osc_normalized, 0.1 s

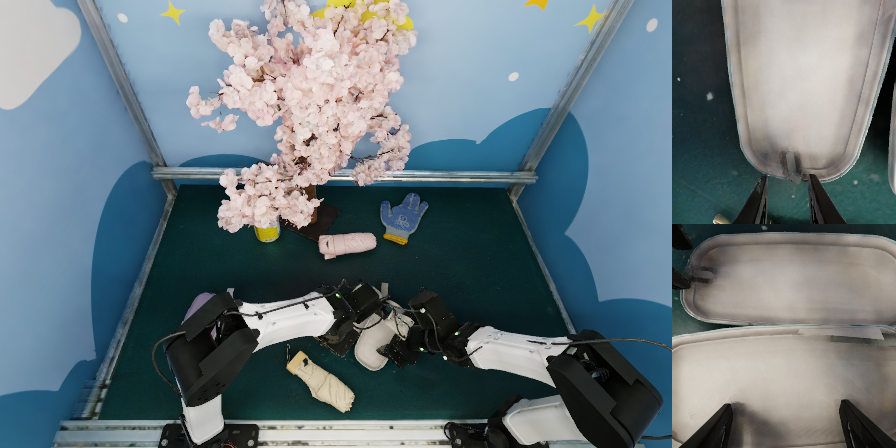R 224 -93 19, 32 52 -79, 84 -54 -1, 79. L 219 50 34, 23 3 -97, -59 -79 -16, 28. Camera -122 67 891, 63 -3 -78, -1 -100 3

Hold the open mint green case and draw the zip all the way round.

[0.000, 0.000, 0.000, 0.000, 0.000, 0.000, -0.77, 0.000, 0.000, 0.000, -0.007, -0.001, -0.001, 0.37]
